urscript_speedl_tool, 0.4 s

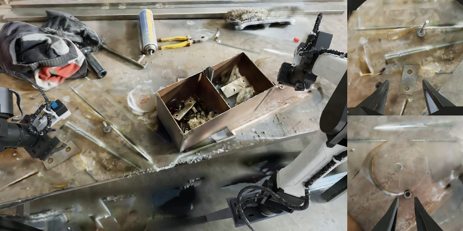R 434 652 486, 14 89 43, 95 0 -31, 31. L -319 616 236, 24 92 31, 74 3 -67, 67. Camera 700, 3 89 46, 100 -4 0

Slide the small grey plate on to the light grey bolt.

speedl(in_tool([0.000, 0.000, 0.000, 0.00, 0.00, 0.00]), a=5) # right
rq_move(170) # right
speedl(in_tool([-0.050, -0.013, 0.016, -0.06, 0.02, 0.18]), a=5) # left
rq_move(72) # left
